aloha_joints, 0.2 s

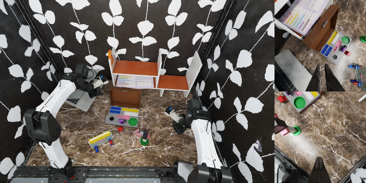R joints -10 66 57 -67 -20 -53, 226 -284 152, 29 29 -91, 71 -71 0, 0. L joints -10 106 102 -60 26 46, 421 153 210, 31 -52 -80, -88 -47 -4, 14. Camera -131 -64 882, 65 -1 -76, 0 -100 2
[-0.182, 1.851, 1.785, -1.046, 0.462, 0.811, 0.15, -0.176, 1.145, 0.994, -1.173, -0.349, -0.919, 0.00]

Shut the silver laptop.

[-0.122, 1.940, 1.907, -1.112, 0.446, 0.747, 0.01, -0.176, 1.145, 0.994, -1.173, -0.349, -0.919, 0.00]
